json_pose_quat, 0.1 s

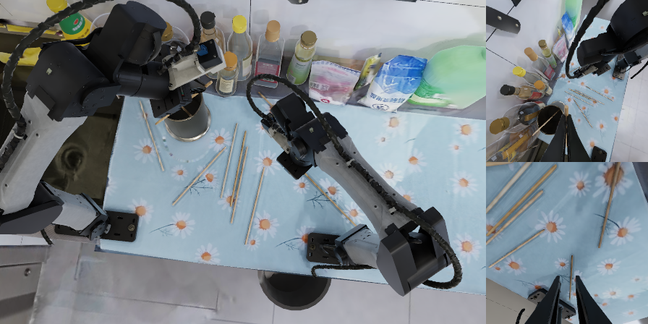R 192 -159 95, 2 2 -100, 77 -64 0, 24. L 246 51 357, 25 -58 -77, -93 -36 -3, 3. Camera -8 -53 1021, 19 2 -98, 11 -99 0
{"right": {"position": [0.192, -0.159, 0.095], "rotation": [0.005, -0.905, -0.425, -0.012], "gripper": 0.024}, "left": {"position": [0.246, 0.051, 0.357], "rotation": [0.179, 0.775, -0.535, 0.287], "gripper": 0.003}}

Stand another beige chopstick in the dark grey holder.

{"right": {"position": [0.176, -0.194, 0.066], "rotation": [-0.032, -0.905, -0.419, 0.072], "gripper": 0.025}, "left": {"position": [0.313, 0.063, 0.379], "rotation": [0.210, 0.784, -0.450, 0.372], "gripper": 0.000}}
